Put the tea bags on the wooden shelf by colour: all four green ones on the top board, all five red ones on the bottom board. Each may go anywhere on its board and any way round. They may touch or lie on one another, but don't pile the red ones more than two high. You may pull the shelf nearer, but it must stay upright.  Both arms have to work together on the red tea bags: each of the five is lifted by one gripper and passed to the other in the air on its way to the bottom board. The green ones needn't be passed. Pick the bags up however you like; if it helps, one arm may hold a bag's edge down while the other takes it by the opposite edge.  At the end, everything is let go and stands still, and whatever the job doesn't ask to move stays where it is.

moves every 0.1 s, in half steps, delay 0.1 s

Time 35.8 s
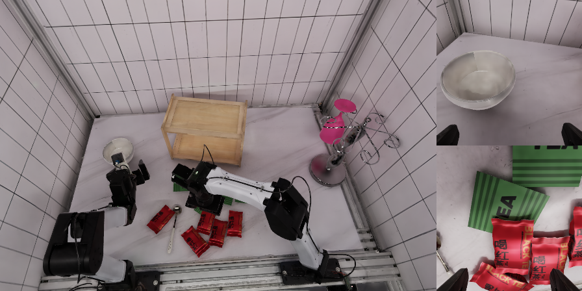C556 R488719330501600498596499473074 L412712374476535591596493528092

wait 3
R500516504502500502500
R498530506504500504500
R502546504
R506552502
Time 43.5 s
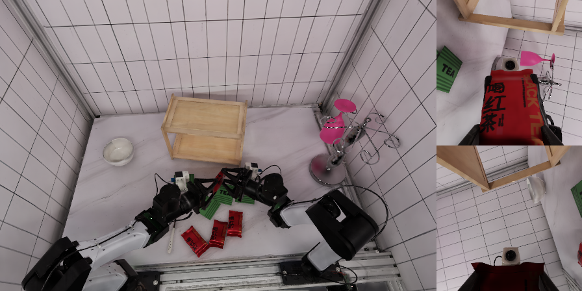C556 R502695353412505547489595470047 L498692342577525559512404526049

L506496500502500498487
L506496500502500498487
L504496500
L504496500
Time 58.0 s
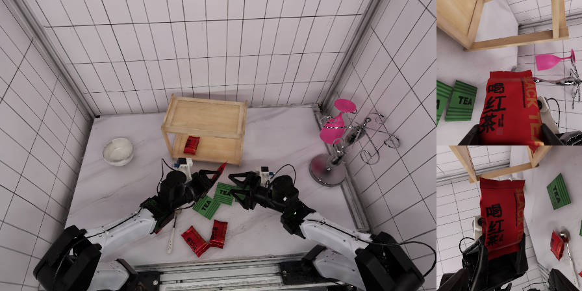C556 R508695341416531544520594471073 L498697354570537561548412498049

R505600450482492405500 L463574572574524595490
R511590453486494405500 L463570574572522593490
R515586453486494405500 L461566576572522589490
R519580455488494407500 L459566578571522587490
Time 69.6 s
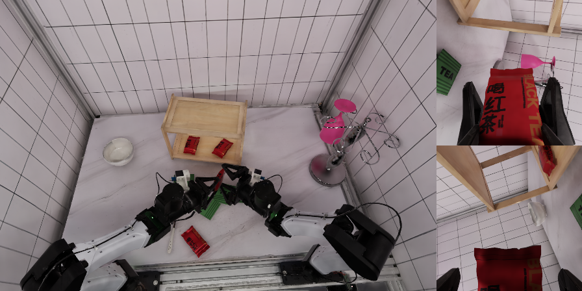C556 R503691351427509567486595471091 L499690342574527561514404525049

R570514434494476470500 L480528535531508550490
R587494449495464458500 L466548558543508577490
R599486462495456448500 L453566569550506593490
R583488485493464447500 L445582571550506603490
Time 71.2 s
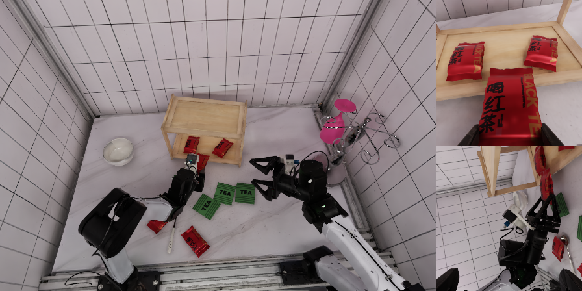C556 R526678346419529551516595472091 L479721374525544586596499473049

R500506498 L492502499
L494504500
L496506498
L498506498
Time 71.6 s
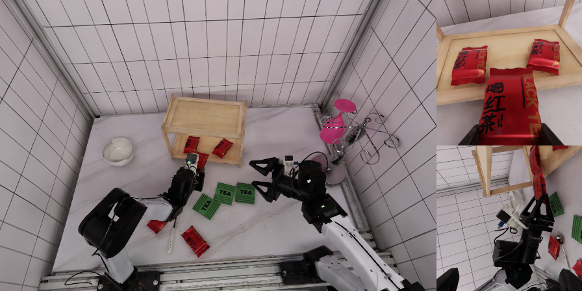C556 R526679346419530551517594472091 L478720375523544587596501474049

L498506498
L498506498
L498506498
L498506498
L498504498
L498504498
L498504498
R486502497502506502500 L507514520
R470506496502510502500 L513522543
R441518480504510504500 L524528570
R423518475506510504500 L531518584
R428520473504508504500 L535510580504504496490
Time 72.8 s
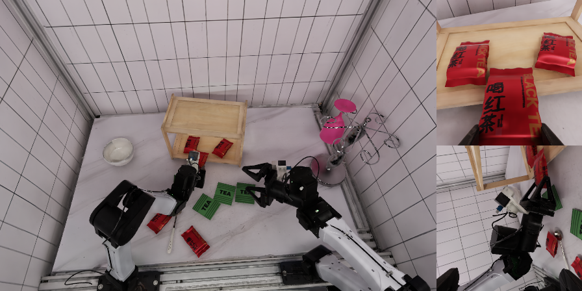C556 R517684340418532548519594471091 L479727383520546586597501477049

R439516480502506504500 L533508572504504496490
R470504500504510504500 L528504556502506498490
R487496509504510504500 L525500546502506498490
R499488516504510506500 L520500539
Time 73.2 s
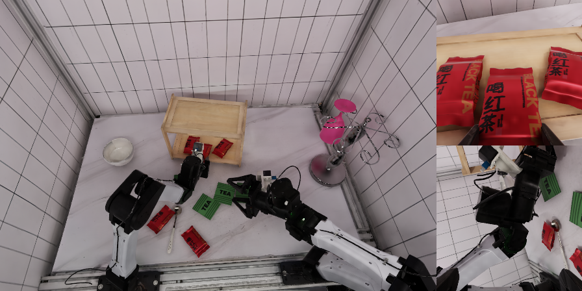C556 R509688336418532548520593471091 L483728394521544587597500477049

R499490512504508504500 L520506537
R497492508502504504500 L518510535496506502490
R498494506 L518514535496506504490
R496496504 L515510521496506504519
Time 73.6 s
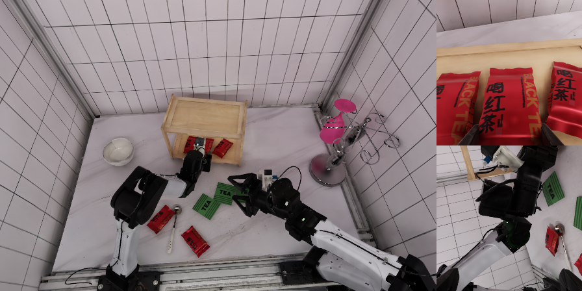C556 R510687337419531550518594471091 L484728400521543588597499477049

R498498502 L511510509496506504519
L510510499496506504514
L508508499496506504500
L510508499496506502500
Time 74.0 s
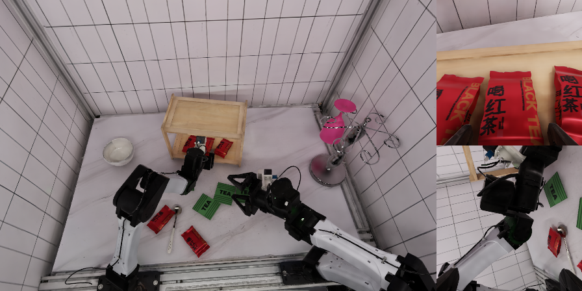C556 R509687337419530551517594471091 L485729402521543588597500476067

L508506501
L506504500
hold
L499474490502500500500
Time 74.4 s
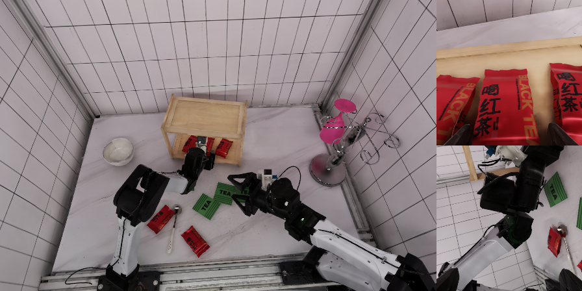C556 R509687337419530550517594471091 L486730401523545586597500474067

L495446482504498498500
L485434451506498498500
L477422424506498496500
L468430408504494496500
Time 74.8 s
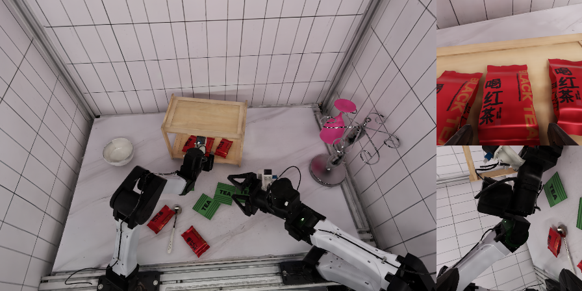C556 R509687337419530550517594471091 L483726396523546586597500474067

L470440402502492496500
L469468388484480493507
L464488375468468492506
L468490370455454487500
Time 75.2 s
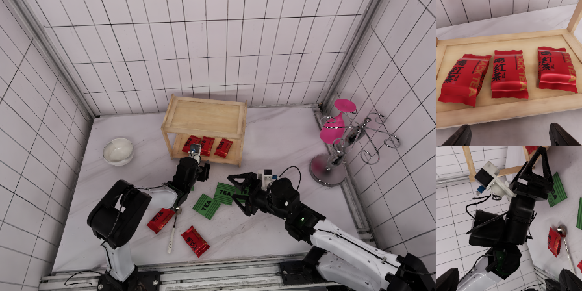C556 R509687337419530550517594471091 L480720379521550584597498478073

L468494366445444484500
L463508357437438484500
L459514355433436486500
L453520351431434488500
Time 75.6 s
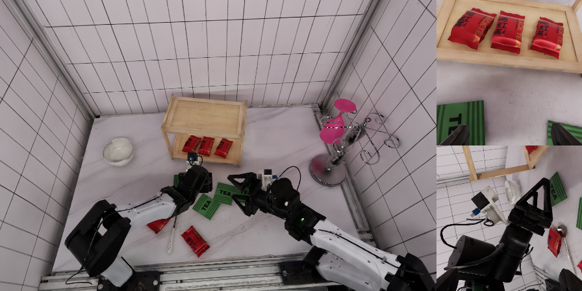C556 R509687337419530550517594471091 L482717360511570570599485500073

L452522347429434489500
L454518345428434491500
L460512341429436489500
L460510337429438489500
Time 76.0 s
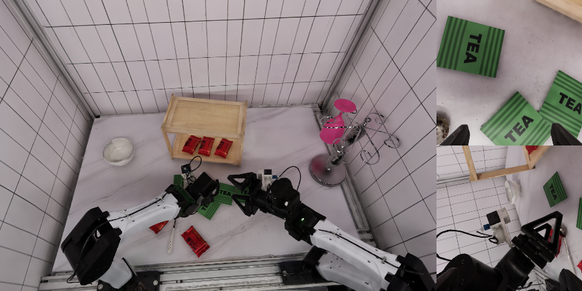C556 R509687337419530550517594471091 L480720340500590544593484532073

L459510333429438489500
L464510341433442490500
L473506352437444490500
L475522386452460495500
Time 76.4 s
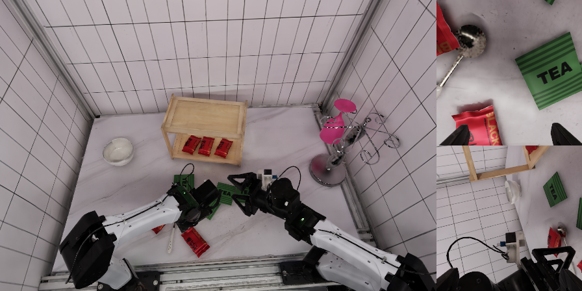C556 R509687337419530550517594471091 L479722321501599514580491559073

L471540416466472502500
L470536444480484507500
L478520467490490505500
L485508479496494504500
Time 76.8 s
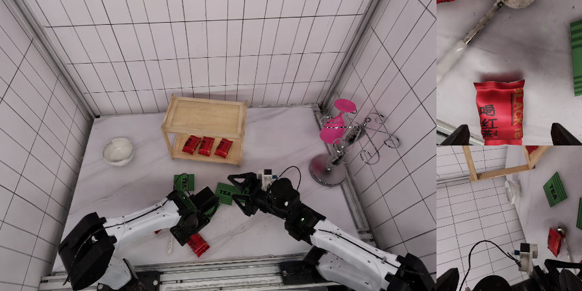C556 R509687337419530550517594471091 L477726312502600501574498567073

L483506483496494506500
L481506481496496506500
L479506481495496508500
L481504483498498506500
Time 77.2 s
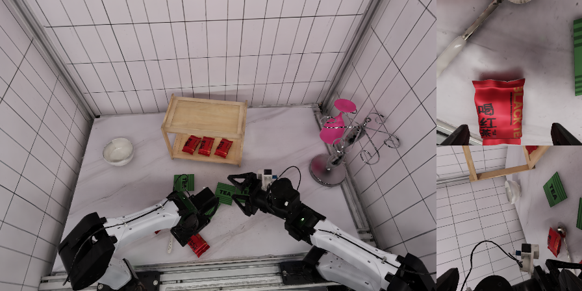C556 R509687337419530550517594471091 L477727311501600500573499568073

L487498489
L490496493
L494494498
L496498500
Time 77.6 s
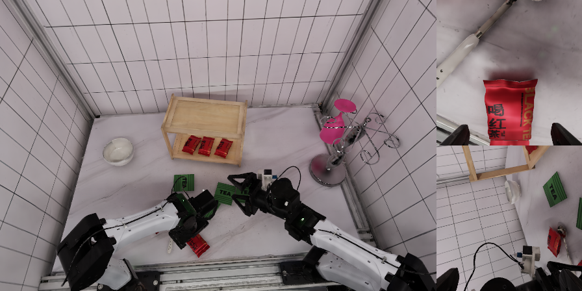C556 R509687337419530550517594471091 L475727310501600499573500569073

L496500500
hold
hold
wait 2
L508518505502502500500
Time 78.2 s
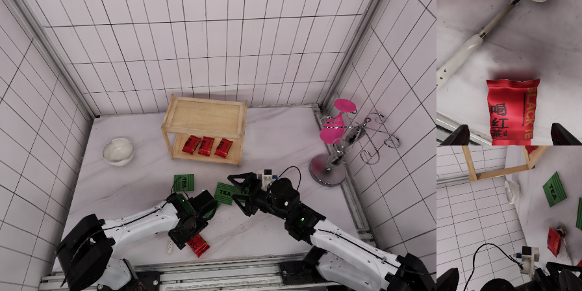C556 R509687337419530550517594471091 L475727310500600499573501569073

L516538505502504498500
L514552505
L512560505
L510550507
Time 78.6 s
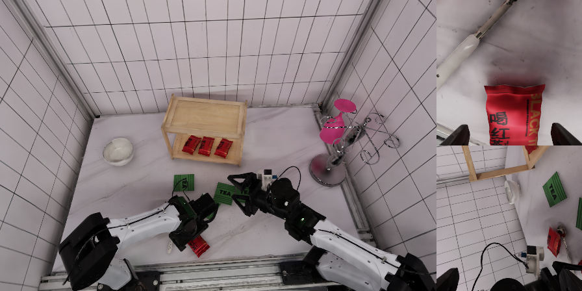C556 R509687337419530550517594471091 L474733309499600499573502568073

L513538509
L513528509502502496500
L511524509
L508520506
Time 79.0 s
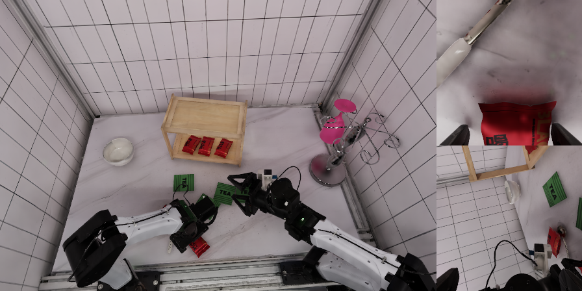C556 R509687337419530550517594471091 L475737309500600500573500568073

L506518504498502500500
L504514502498502502463
L504514502498502502463
L506512504498502500480
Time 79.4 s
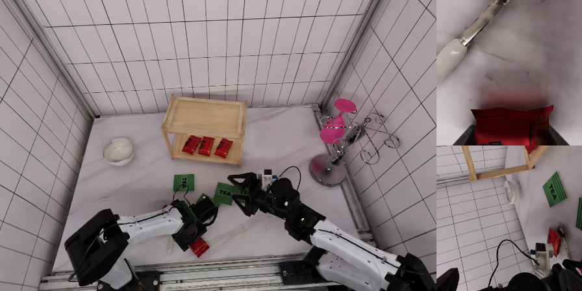C556 R509687337419530550517594471091 L475738309500600500573500568050

L504512502498502502486
L504512502498502502486
L504512502498502502486
L504512502
L502512500
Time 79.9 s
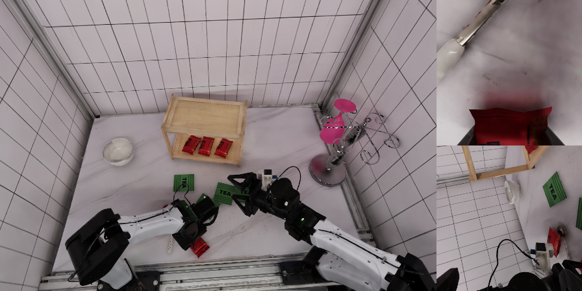C556 R509687337419530550517594471091 L475738309499600499573501568050

L508472505500502496490
L513432509503502492490
L526404532516500473490
L535388554527498452490
L536398566534496438490
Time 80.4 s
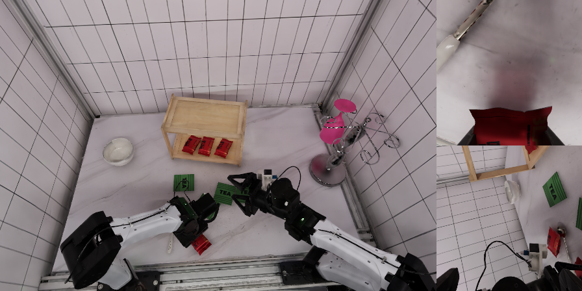C556 R509687337419530550517594471091 L478728313509599506573489567050

L539416577536496432490
L543430577537498430490
L551428581541500426490
L557418588545500423490
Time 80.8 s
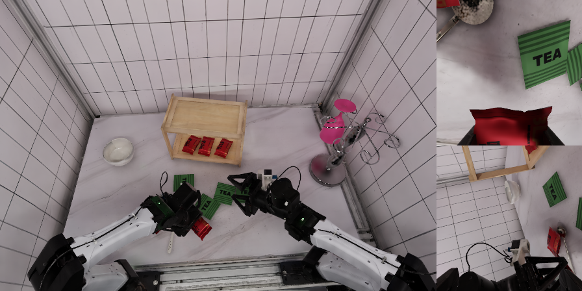C556 R509687337419530550517594471091 L479719323535591523561459568050

L562410592549500421490
L562402594551502419490
L562394594553500417490
L558380594558500415490
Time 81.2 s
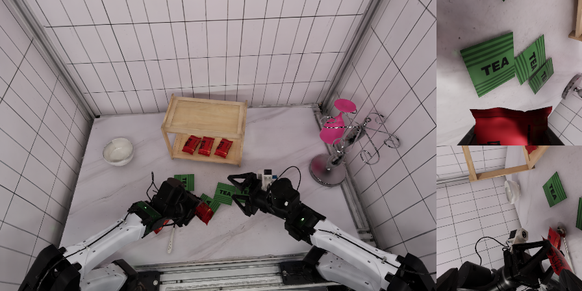C556 R509687337419530550517594471091 L484714335559570540541432561050

L556368594560500414490
L548364589560498414490
L543360585562498414490
L537380575555498423490
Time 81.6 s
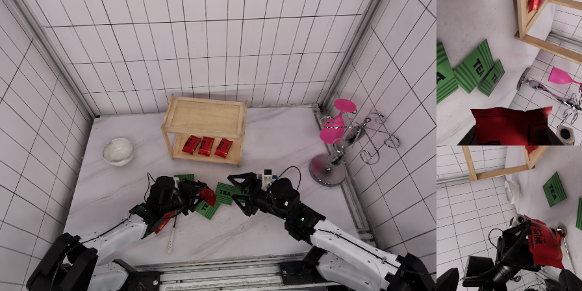C556 R509687337419530550517594471091 L489707347574540554512413548050

L532398566548498433490
L521406541541502451490
L511406521534502464490
L505406508532504474490
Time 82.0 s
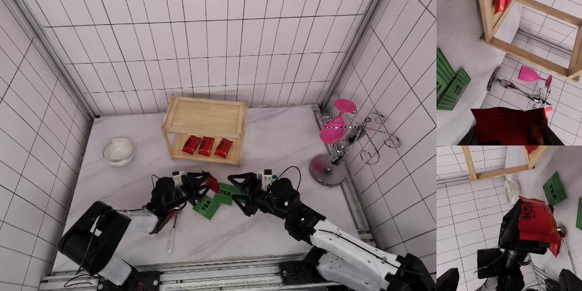C556 R509687337419530550517594471091 L493704355578519559492408539050

L504422502525504480490
L502436500521504483490
L502444500519504487490
L500452500517504489490
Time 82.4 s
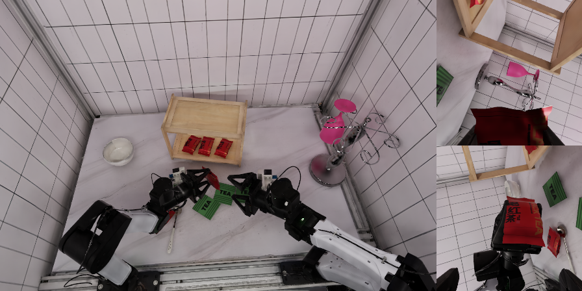C556 R509687337419530550517594471091 L493699356579512560488407534050

L500462500512504493490
L500472500510502495490
L502484500506502496490
L502494500
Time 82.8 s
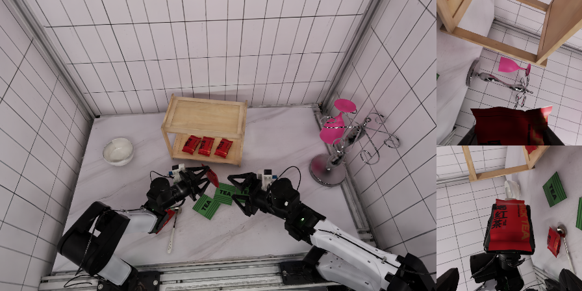C556 R509687337419530550517594471091 L493695356581505559485406529050

hold
L500504502
L500504502
L500506502
L500504502
L500504502
L500504502
L500504502
L500504502
L500504502
R473488514504498502500 L500504502
R448478529508496505500 L502504502
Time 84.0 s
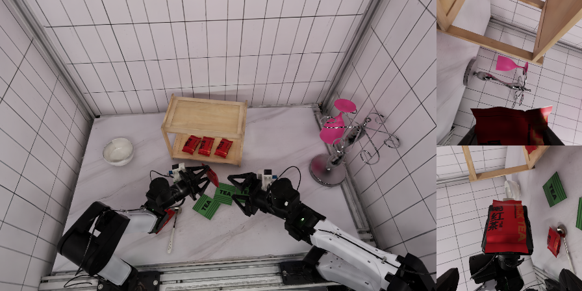C556 R509687337419530550517594471091 L493694356581504559484405528050

R433482540508496505500 L502504502
R431474546511500509500 L502504502
R439474544511502509500 L500506500
R441478542511502509500 L500506500
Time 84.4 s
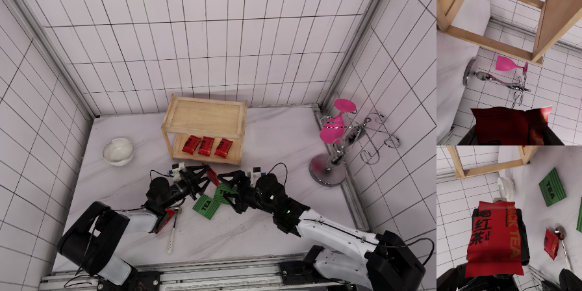C556 R499692341418534546521593470091 L493694356581504559484405528050

R462484534508504506500 L500504500
R483490521506504506500
R493484514506504506460
R495482512506504506460
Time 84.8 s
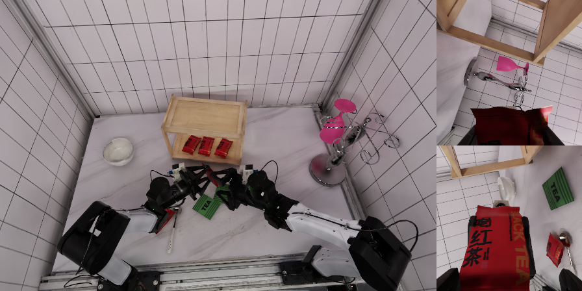C556 R496692343418533547521593471073 L493694356581505559485406529050

R495486512504504504464
R497494510502504502484 L500496500
R497494510502504502487 L498496500
R497494510502504502489
